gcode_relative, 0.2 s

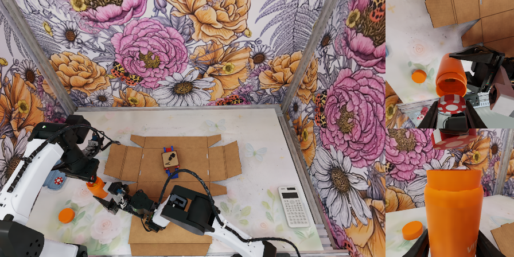R 238 270 106, 38 91 15, 92 -38 1, 53. L 235 275 212, 1 0 -100, -25 -97 0, 32. Camera -119 -69 897, 63 -1 -77, -2 -100 0

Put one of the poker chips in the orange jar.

T1 G91 G1 X0.0 Y0.0 Z0.0 A0.0 B0.0 C0.0 S12.0
T2 G91 G1 X0.6 Y-0.2 Z-5.1 A0.1 B0.9 C-0.1 S27.9
